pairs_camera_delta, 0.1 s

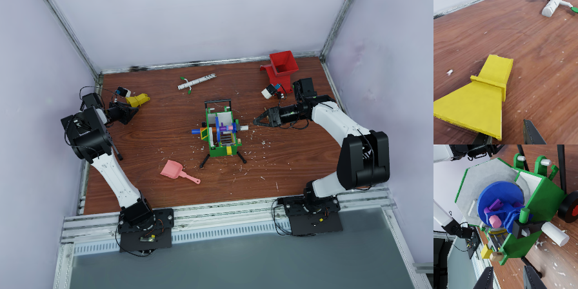R 149 -82 896, -89 19 42, 41 -9 91, 25. L -376 -162 1113, 47 -36 80, 83 49 -27, 26. Camera 936, -2 -46 -89

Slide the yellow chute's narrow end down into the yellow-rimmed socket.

R: position x=+0 y=+0 z=+0 grip=+1 | L: position x=-3 y=-4 z=+3 rotation rx=+0.4 ry=-1.7 rz=-0.3 grip=-1
